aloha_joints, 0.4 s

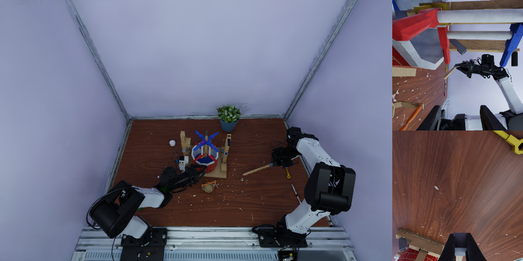R joints -12 99 74 -61 -12 60, 320 -337 97, 9 18 -98, -94 -31 -14, 15. L joints -35 87 17 61 28 -86, 258 35 151, 47 -88 -12, 6 -10 99, 50. Camera -104 50 895, 64 3 -77, 1 -100 -3
[-0.604, 1.514, 0.304, 1.061, 0.483, -1.504, 0.54, -0.208, 1.731, 1.286, -1.071, -0.202, 1.045, 0.16]

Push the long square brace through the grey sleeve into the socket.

[-0.604, 1.514, 0.304, 1.061, 0.483, -1.504, 0.54, -0.105, 1.567, 1.165, -0.923, -0.172, 0.825, 0.00]
